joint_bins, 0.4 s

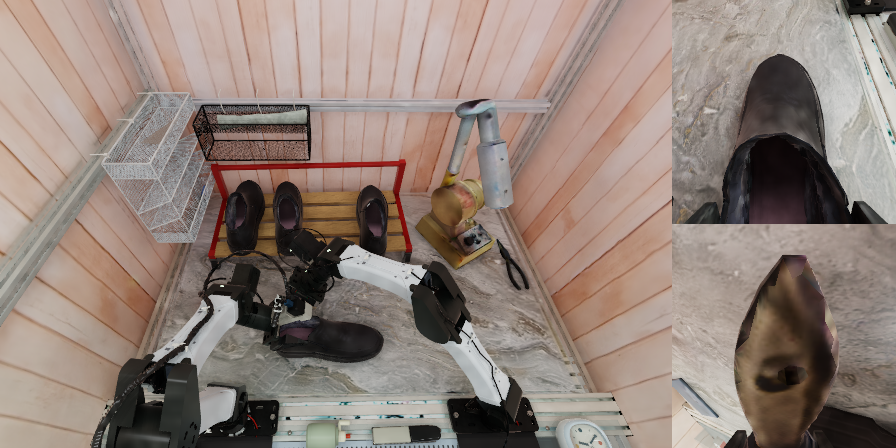R joints 53 137 118 -49 -23 74, 272 180 67, -11 52 -85, -30 -83 -47, 33. L joints -6 71 37 -50 57 83, 172 143 119, -3 -84 -54, -100 4 0, 68. Camera -120 78 871, 64 -2 -77, -1 -100 1

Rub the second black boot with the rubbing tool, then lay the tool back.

126 110 112 105 162 101 0 128 128 128 128 128 128 77
